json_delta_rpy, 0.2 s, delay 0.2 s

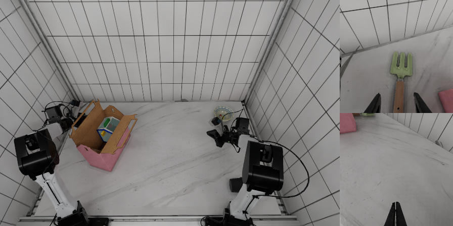R 410 -266 108, 54 68 -50, 79 -61 3, 0. L 527 420 119, 80 -32 -50, -35 -94 3, 45. Camera -130 -64 898, 66 1 -75, 0 -100 -1

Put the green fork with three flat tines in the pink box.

{"left": {"position": {"x": -0.2, "y": -2.5, "z": -7.6}, "rotation": {"roll": -0.2, "pitch": -0.7, "yaw": -0.8}, "grip": 0.50}}
